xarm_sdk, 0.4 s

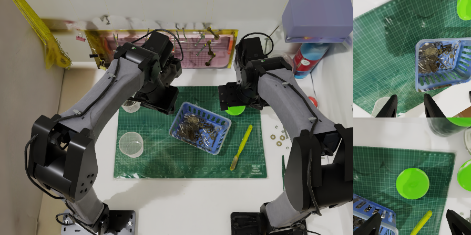R 338 -162 80, 17 3 -99, 10 -99 -2, 92. L 302 49 113, -5 -24 -97, -40 -88 24, 37. Camera -7 -6 861, 35 3 -94, 2 -100 -3
right.set_servo_cartesian([338.2, -162.3, 80.1, -179.0, -9.8, 5.6])
right.set_gripper_position(850)
left.set_servo_cartesian([302.0, 49.1, 113.2, 166.1, -3.2, -23.7])
left.set_gripper_position(344)

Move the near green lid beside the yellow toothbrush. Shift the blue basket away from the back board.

right.set_servo_cartesian([342.4, -161.0, 59.5, -179.7, -9.6, 5.1])
left.set_servo_cartesian([296.7, 36.0, 90.1, 164.1, -1.9, -23.8])
left.set_gripper_position(336)
